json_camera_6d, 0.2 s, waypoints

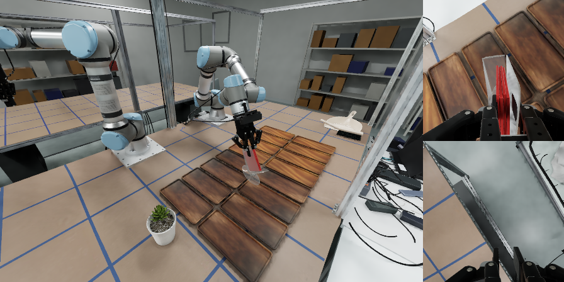R -966 -180 807, -1 87 49, -27 -47 84, 22. L 170 50 716, 26 96 11, -94 28 -18, 21. Camera 592, 0 -87 -50
{"right": {"position": [-0.966, -0.180, 0.807], "rotation": [-0.964, 0.124, -0.236, -0.267, -0.469, 0.842], "gripper": 0.022}, "left": {"position": [0.170, 0.050, 0.716], "rotation": [0.200, 0.060, -0.978, -0.944, 0.278, -0.176], "gripper": 0.021}}

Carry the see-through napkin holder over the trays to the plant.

{"right": {"position": [-0.966, -0.180, 0.807], "rotation": [-0.963, 0.122, -0.240, -0.269, -0.467, 0.842], "gripper": 0.022}, "left": {"position": [0.133, 0.062, 0.702], "rotation": [0.098, 0.061, -0.993, -0.971, 0.223, -0.083], "gripper": 0.000}}
